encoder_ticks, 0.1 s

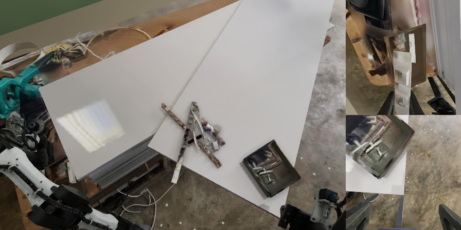R joints -13 77 98 -83 -7 -11, 281 -277 320, 48 1 -87, -1 -100 -2, 94. L joints 79 107 112 -86 0 35, 70 596 229, 3 16 -99, 69 -71 -9, 20. Camera 97 52 970, 46 21 -86, 42 -91 0
1896,2928,3167,1107,1967,1922,94,2946,3261,3323,1067,2044,2447,20

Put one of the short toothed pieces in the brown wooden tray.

1896,2928,3167,1107,1967,1922,94,2953,3251,3205,1176,2021,2425,7
